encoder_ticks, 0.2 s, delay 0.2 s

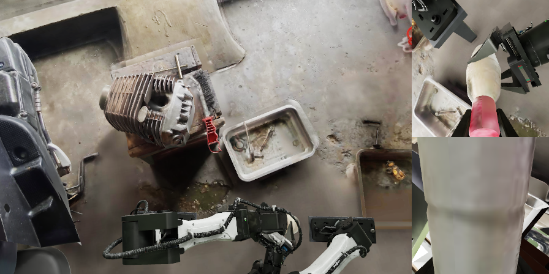R joints 122 153 70 -80 41 -44, 12 -104 176, 94 -26 -21, 11 84 -53, 69. L joints -83 87 40 -13 7 49, 18 -50 271, -7 -52 -85, -73 61 -31, 28. Camera 74 142 1228, 22 2 -98, 3 -100 -1
3437,3791,2842,1136,2514,1548,69,1099,3036,2506,1903,2129,2602,28

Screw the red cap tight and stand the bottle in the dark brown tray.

3439,3782,2842,1127,2532,1539,29,1093,3035,2504,1891,2116,2945,0
